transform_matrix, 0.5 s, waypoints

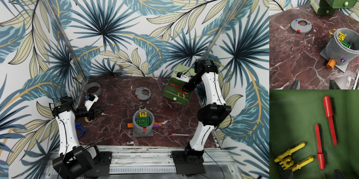R 421 -332 241, 24 12 -96, 76 -63 11, 55. L 239 266 253, 45 -74 -50, -78 -60 19, 40. Camera -99 68 890, 61 -2 -79, -1 -100 2
right matrix: 0.596 0.765 0.244 0.421 0.764 -0.634 0.121 -0.332 0.247 0.114 -0.962 0.241; gripper: 0.055
left matrix: 0.442 -0.776 0.450 0.239 -0.298 -0.600 -0.742 0.266 0.846 0.194 -0.497 0.253; gripper: 0.040

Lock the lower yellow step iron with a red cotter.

right matrix: 0.465 0.848 0.254 0.437 0.845 -0.511 0.160 -0.343 0.266 0.140 -0.954 0.217
left matrix: 0.442 -0.776 0.450 0.239 -0.296 -0.600 -0.743 0.266 0.847 0.195 -0.495 0.253
